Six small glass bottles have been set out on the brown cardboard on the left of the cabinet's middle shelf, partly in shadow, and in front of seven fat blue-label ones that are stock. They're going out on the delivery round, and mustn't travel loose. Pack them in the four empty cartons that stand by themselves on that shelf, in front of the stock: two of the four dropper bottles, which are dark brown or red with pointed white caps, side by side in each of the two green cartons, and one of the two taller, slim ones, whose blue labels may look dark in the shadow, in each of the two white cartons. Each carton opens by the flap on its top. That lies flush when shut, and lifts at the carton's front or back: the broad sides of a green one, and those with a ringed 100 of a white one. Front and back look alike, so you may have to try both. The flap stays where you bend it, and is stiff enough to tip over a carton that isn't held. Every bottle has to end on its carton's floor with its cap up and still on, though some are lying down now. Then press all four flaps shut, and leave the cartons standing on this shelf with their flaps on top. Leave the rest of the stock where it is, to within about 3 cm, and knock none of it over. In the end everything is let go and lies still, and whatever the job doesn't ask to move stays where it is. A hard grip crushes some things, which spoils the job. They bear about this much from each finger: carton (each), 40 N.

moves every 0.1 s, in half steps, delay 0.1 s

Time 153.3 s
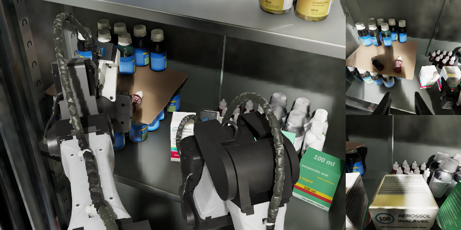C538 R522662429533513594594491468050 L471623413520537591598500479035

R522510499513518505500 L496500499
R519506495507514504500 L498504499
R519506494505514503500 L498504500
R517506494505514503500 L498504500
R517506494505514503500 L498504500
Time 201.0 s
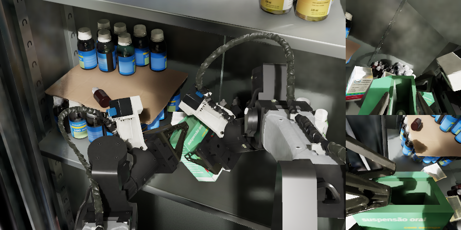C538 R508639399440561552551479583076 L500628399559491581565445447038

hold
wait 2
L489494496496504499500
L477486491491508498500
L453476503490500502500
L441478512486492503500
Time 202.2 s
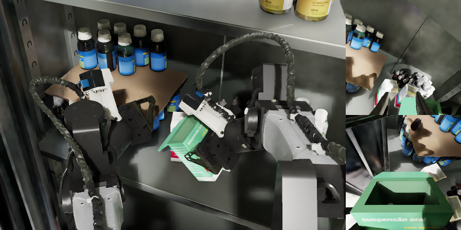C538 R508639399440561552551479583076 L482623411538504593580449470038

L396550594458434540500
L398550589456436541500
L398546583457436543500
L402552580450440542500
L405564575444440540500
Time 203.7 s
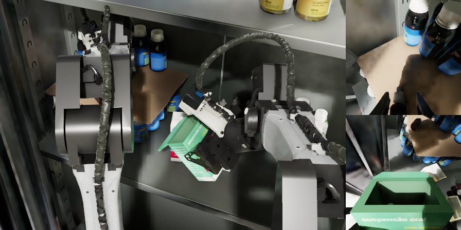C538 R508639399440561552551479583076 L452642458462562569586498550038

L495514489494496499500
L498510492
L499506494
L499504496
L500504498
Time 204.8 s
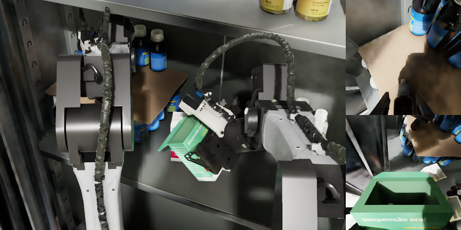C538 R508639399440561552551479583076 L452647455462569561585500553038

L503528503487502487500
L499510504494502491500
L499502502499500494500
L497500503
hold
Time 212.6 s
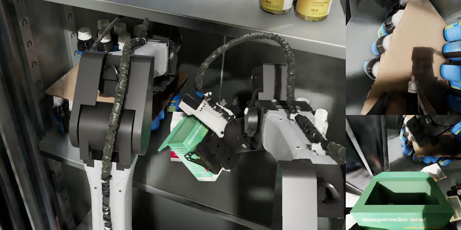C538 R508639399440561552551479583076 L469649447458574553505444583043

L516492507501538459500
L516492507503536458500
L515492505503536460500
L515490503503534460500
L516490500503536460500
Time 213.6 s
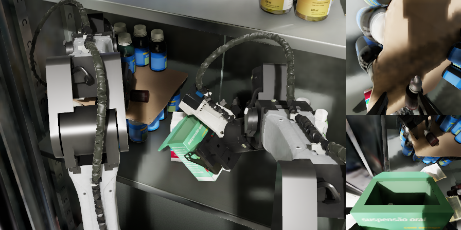C538 R508639399440561552551479583076 L469649447520582554504445583043

L494490510506506501500
L492490510505502505500
L492490510505500505500
L492490510505500505500
L492490510505500505500
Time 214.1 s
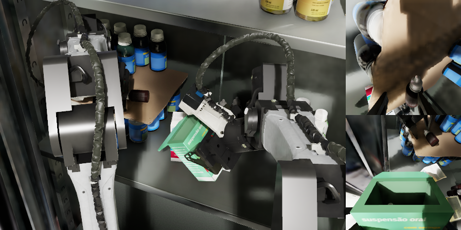C538 R508639399440561552551479583076 L469649447525581553505444583043

L492490510505500505500
L492490510505498505500
L492490510507498503500
L494490510507498503500
L494490508505498503500
L493492506
L493492506
L493492506
L493492506
L495492505
L495492505
L495492505
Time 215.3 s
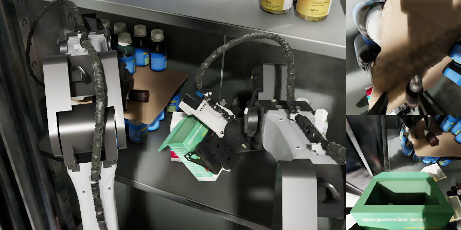C538 R508639399440561552551479583076 L469649447525581553506445583043

L497494505
L497494505
L499494504
L501494504
L501494504
L501494504
L501494504
L501494504
L503494503
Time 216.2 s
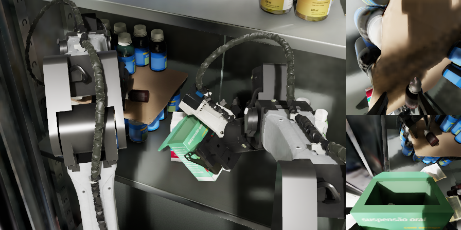C538 R508639399440561552551479583076 L468649447523582553506445583043

L503494503
L505494503
L505494503
L507494523501506498494
L512494542501512498494
L510504543502510500491
L514522525498508499494
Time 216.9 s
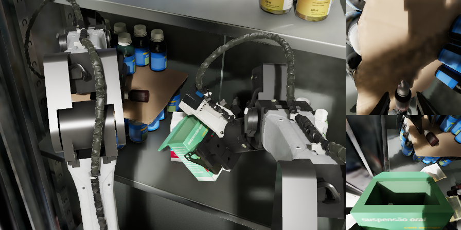C538 R508639399440561552551479583076 L467647453522580556507442581036

L517530504495506497500
L517528502495506497500
L515520503498506499500
L515516501498506499500
L514514499498506499500
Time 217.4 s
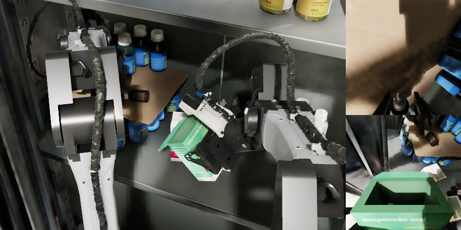C538 R508639399440561552551479583076 L466649455523581555507443582032

L516514498498506499500
L516514496498506499500
L516514496498506499500
L514512497498506499500
L513512495497504497500
L509514494
L507512494
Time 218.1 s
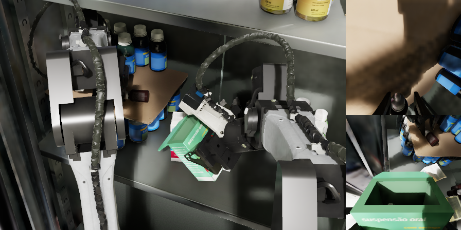C538 R508639399440561552551479583076 L468649455524580555509442581032

L504512493
L504512491
L504512491
L502512491
L502512491
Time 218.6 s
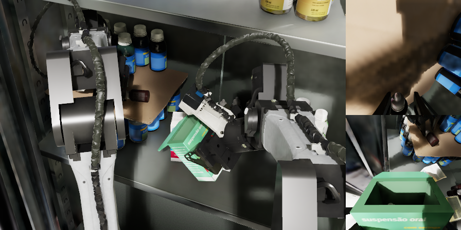C538 R508639399440561552551479583076 L468650456525579555509441580032

L502512491
L502510491
L502510491
L502510491
L504512489494500499494
L506514488494500499494
L506512488494500501488
L506510488496500501488
L504508491496500501488
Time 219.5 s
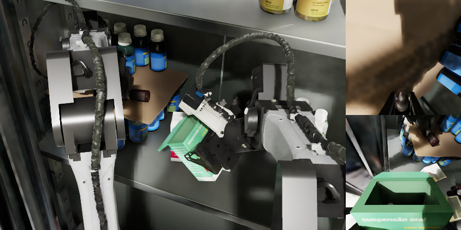C538 R508639399440561552551479583076 L468650455525580555509442581021

L504508491496500501490
L504508491494500501494
L504506491494500501494
L502506491494500501494
L503506493496500501504
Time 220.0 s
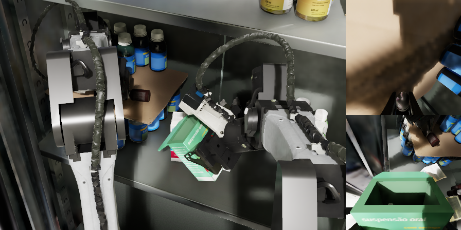C538 R508639399440561552551479583076 L468650455525579555509441580019

L503504493
L503504493
L503504493
L503506493
L503504493
L503504493
L503504493
L503504493
L503504493
L508478490508510498500
L514450489519520495500
L523422476546528494500
L526394469572532494500
L525378457587534503500
L527366457593536511500
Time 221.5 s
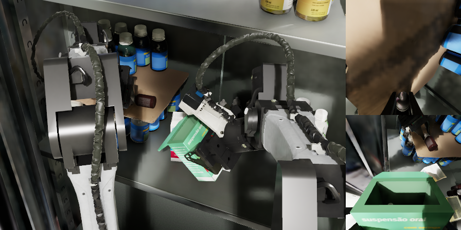C538 R508639399440561552551479583076 L473650447534572560516432572019

L518350473602536524500
L512340479608534532500
L510336479609534538500
L511340475608532543500
L513342468609532545500
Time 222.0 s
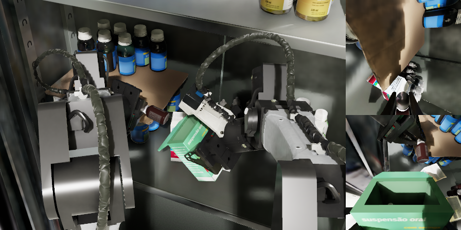C538 R508639399440561552551479583076 L481642432544550574536414537019

L516342461607532545500
L518342455609532545500
L521340448609532545500
L523344439609530545500
L525346433609528545500
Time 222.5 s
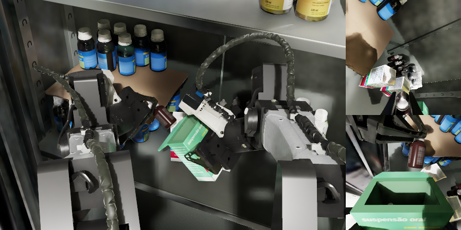C538 R508639399440561552551479583076 L487631420553525581555417490019

L523360439597522539500
L520376446586516534500
L527412459565510522500
L539444464548506513500
L529446475539502509500
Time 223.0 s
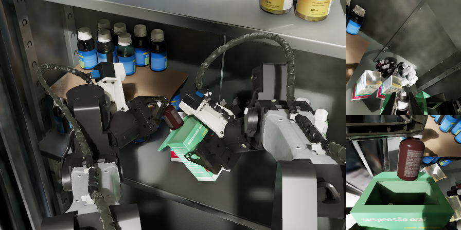C538 R509639399441561552552479583076 L493623411560506580563435458019

R496494501 L518444481532504507500
R490488502505494503500 L507442488528504506500
R490488502507494503500 L506444490526504504500
R490488502507494503500 L504444491526504504500
R490488502505496503500 L504444491526504504500
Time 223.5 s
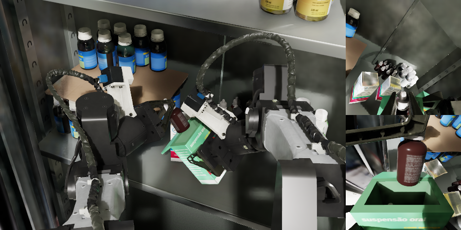C538 R510640399442563552553480583076 L495623409560504580565439455019

R492492500505496503500 L504448491523504503500
R494494499 L504456491519504504500
L503466495513502503500
R503502497 L500476498509502502500
R505504497 L497482503
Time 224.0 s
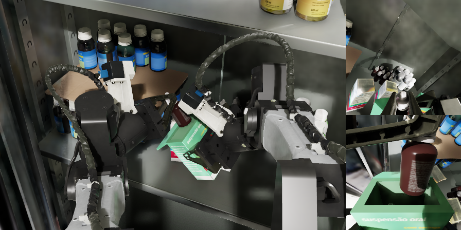C538 R508638400439560552551479584076 L496618408562498579564444448019

R508506498497504497500 L495486505
R510508498495504497500 L493488506
R510508498495504497500 L493494506
R510508498495504497500 L493498506
R508506498497504497500 L495500505
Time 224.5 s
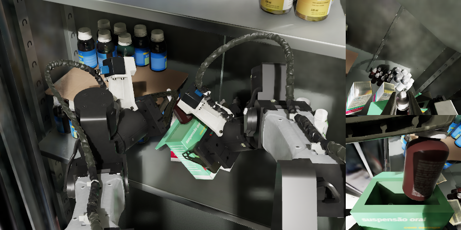C538 R507638400438559552550479584076 L497616407563496577563445446019

R508506498 L495500503
R506504499 L497500503
R506504499 L497500503
L497500503
hold
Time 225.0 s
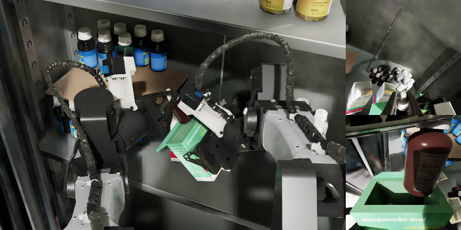C538 R508639399440561552551479584076 L497616408563497578564445446019

hold
hold
hold
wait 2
L497496497503496495500
L496494493506494490500
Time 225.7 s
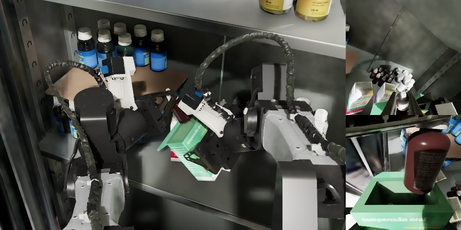C538 R508638399440561552551479583076 L496616408562496578564445446019

L500504492504494491500
L508520490500498492500
L514536491495500495500
L522544489491504496500
L517538492491502496500
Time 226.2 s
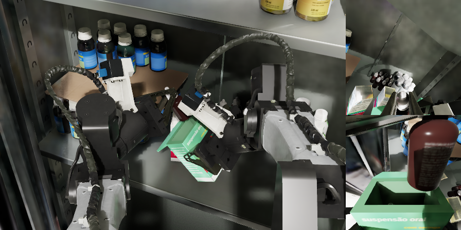C538 R508639399440561552551479583076 L496616407560492580565446446019

L511530493493502496500
L505522495
L505520495495502497500
L505522495493502497500
L505524495493502497500
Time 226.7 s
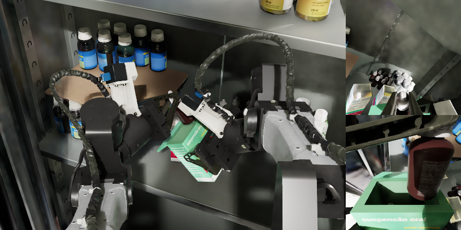C538 R508639399440561552551479583076 L497617407560492580564446446019

L505522495493502497500
L505512497
L503504497
hold
hold
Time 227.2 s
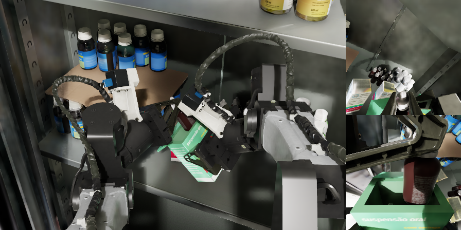C538 R508639399440561552551479583076 L498620406560493579563443447019

hold
hold
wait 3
L502502500503496497500
L503504497507494496500
L507512496505496497500
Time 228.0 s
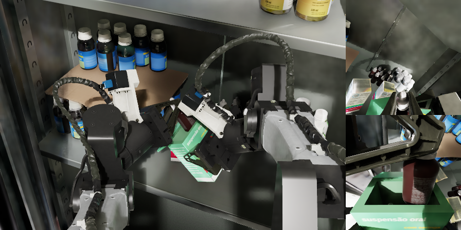C538 R508639399440561552551479583076 L499621406560493580563443447018

L508512498506496499500
L512514499504498499500
L514520499500500500500
L508514500
L504504501
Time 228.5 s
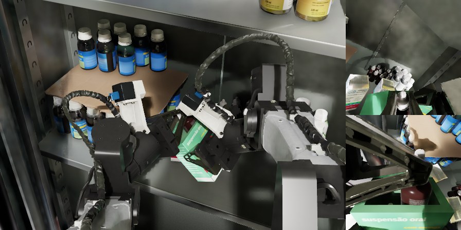C538 R508639399440561552551479583076 L501625405559491580563443447018

hold
hold
hold
hold
L500502502500500502514
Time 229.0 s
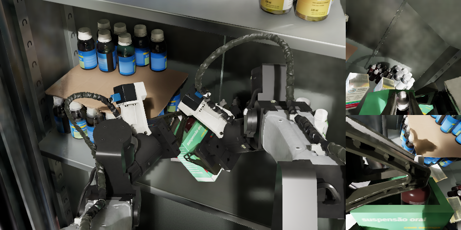C538 R508639399440561552551479583076 L501625405559492580563443447018

L500500502500500502512
L500500500500500502507
hold
hold
hold
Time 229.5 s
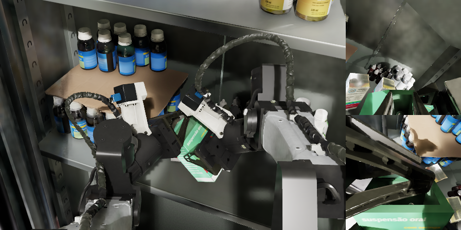C538 R508639399440561552551479583076 L502625405559492580563443447030

hold
hold
L493496496494506499500
L483494490490512500500
L467488483485518506500
L460488476480524511500
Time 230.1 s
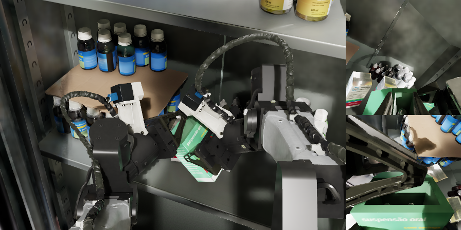C538 R508639399440561552551479583076 L499625405560494580564443448030

L465502471475530518500
L474520467472534521500
L485534469472532519500
L487538470473530517500
L489538472475526514500
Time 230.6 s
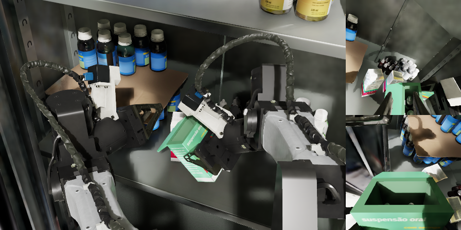C538 R508639399440561552551479583076 L488622403566509575567448447030

L490532474476522512500
L491518479483518508500
L491506486489514505500
L495500487494510501500
L501498487495508497500
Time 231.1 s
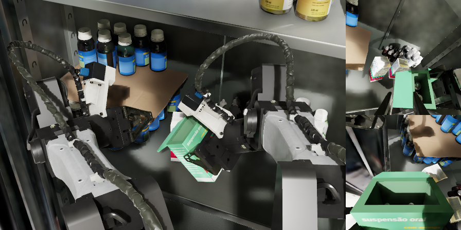C538 R508639399440561552551479583076 L484626403570524568568448448030

L505498487497506495500
L506494490499506494500
L504490493499504494500
L503490493501504494500
L501490496501502494500
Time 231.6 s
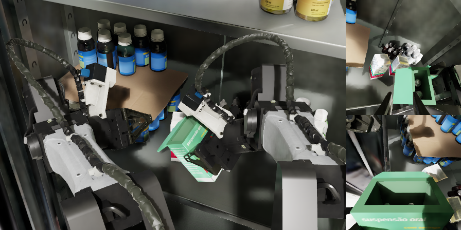C538 R508639399440561552551479583076 L484626402571526566568448448030

L501494498
L502496500
hold
hold
hold
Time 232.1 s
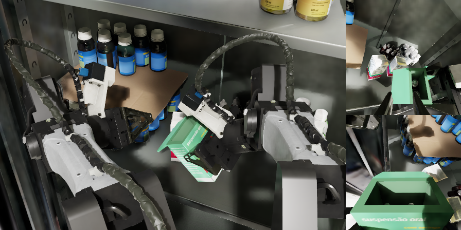C538 R508639399440561552551479583076 L484625401572524565566447447030

hold
L501524498502500501500
L505548497507500504500
L510576490505500503500
L513586485
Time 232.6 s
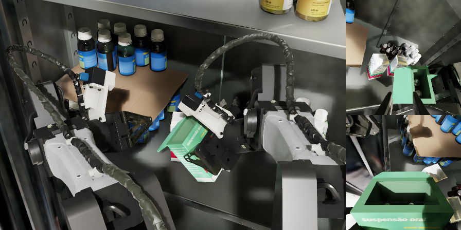C538 R508639399440561552551479583076 L484629401572523566566446447030

L511580487507498504500
L510576491510498506500
L516566507509496504500
L523554521507494504500
L529534536503494503500
